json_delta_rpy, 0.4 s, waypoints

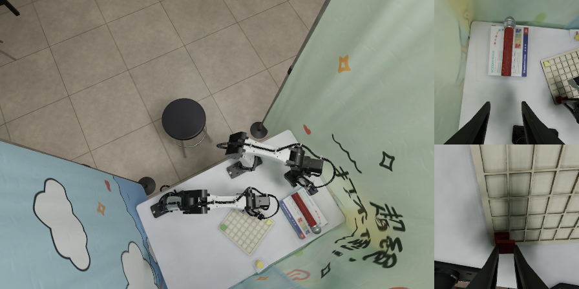R 173 125 39, 1 0 -100, 36 -93 0, 23. L 206 378 198, 48 3 -88, 8 -100 1, 50. Camera 133 -10 1358, -22 11 -97, 46 89 0

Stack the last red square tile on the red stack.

{"right": {"position": {"x": -2.0, "y": 5.5, "z": 0.7}, "rotation": {"roll": 0.8, "pitch": 0.3, "yaw": -0.2}, "grip": 0.14}, "left": {"position": {"x": 0.0, "y": -0.1, "z": 0.0}, "rotation": {"roll": 0.1, "pitch": 0.0, "yaw": -0.1}}}
